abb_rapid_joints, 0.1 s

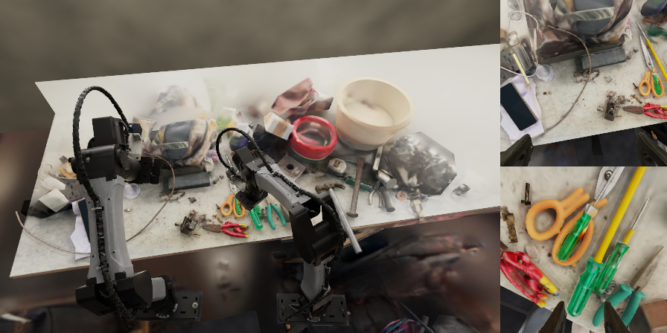R joints 31 105 80 -58 -2 -14, 310 -26 81, 8 9 -99, 71 -70 -1, 36. L joints 13 77 98 -83 5 12, 278 270 307, 49 2 -87, 0 -100 -2, 93. Camera -156 -21 972, 57 0 -82, 2 -100 2
T_ROB_R: MoveAbsJ [31.1,104.9,80.2,-58.3,-2.1,-14.1], vmax, fine, tool0;
T_ROB_R: g_MoveTo 36.4;
T_ROB_L: MoveAbsJ [13.2,76.8,98.4,-82.7,5.3,12.1], vmax, fine, tool0;
T_ROB_L: g_MoveTo 93.2;

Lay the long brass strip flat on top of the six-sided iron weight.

T_ROB_R: MoveAbsJ [37.7,109.6,83.0,-56.5,-1.0,-7.2], vmax, fine, tool0;
T_ROB_R: g_MoveTo 37.5;
